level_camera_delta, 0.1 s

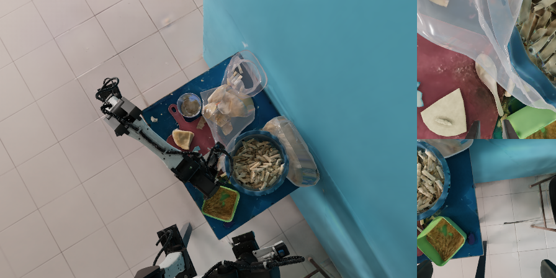R 150 1046 -206, 42 88 21, 42 1 -91, 94. L 14 1264 46, 39 91 14, 74 -22 -63, 20. Camera 1366, 0 99 12, 100 0 0

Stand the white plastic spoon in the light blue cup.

R500500500 L494497498491478492501
